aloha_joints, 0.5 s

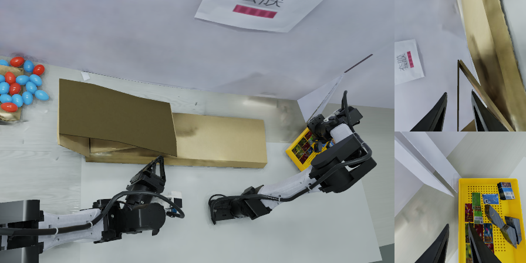R joints -54 108 71 -21 1 0, 272 -690 79, 32 -44 -84, -82 -58 0, 32. L joints -89 79 24 30 -56 79, 143 -2 160, 83 -50 -23, -11 26 -96, 40. Camera -2 204 917, 27 -39 -88, -12 -92 38
[-1.558, 1.371, 0.425, 0.518, -0.969, 1.383, 0.43, -0.950, 1.889, 1.247, -0.358, 0.009, 0.007, 0.34]

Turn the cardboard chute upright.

[-1.423, 1.483, 0.457, 0.656, -0.834, 1.483, 0.37, -0.950, 1.889, 1.247, -0.358, 0.009, 0.007, 0.34]
